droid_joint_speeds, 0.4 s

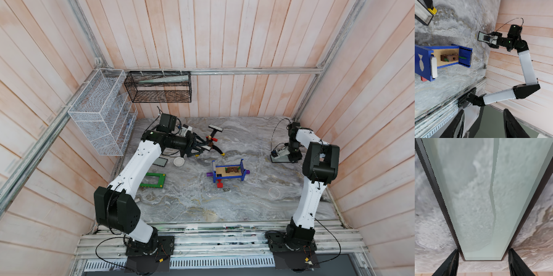R joints -12 127 97 -54 15 -104, 423 -443 15, 3 -27 -96, 100 1 3, 55. L joints -16 90 85 -48 53 -50, 324 70 273, 12 -87 -48, 19 -46 87, 44. Camera -117 59 880, 63 -1 -78, -2 -100 0

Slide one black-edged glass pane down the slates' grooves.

[0.07, -0.20, 0.16, -0.30, -0.03, 0.00, 0.55, -0.01, 0.49, 0.32, -0.23, 0.17, 0.90, 0.60]
